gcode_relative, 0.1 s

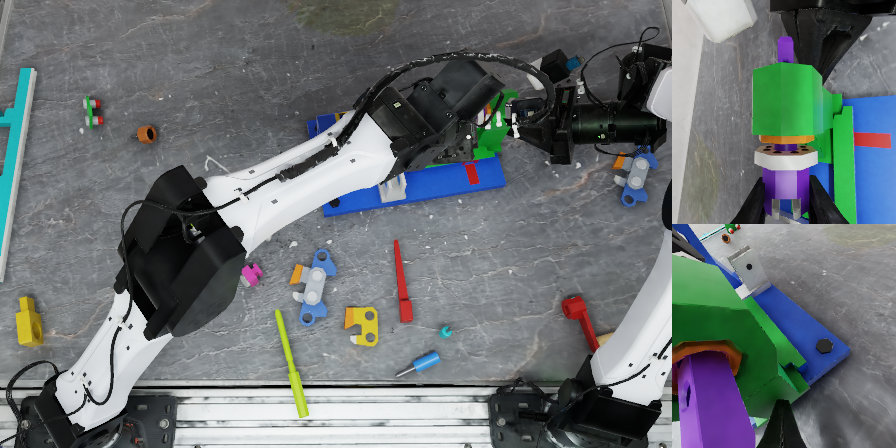R 414 -265 43, 19 86 -48, 88 -37 -30, 0. L 395 -171 113, 52 -42 -74, -85 -15 -51, 30. Camera 3 6 815, 32 -1 -95, -1 -100 1

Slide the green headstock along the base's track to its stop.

T2 G91 G1 X0.6 Y-3.2 Z-0.1 A0.0 B0.0 C0.0 S22.7
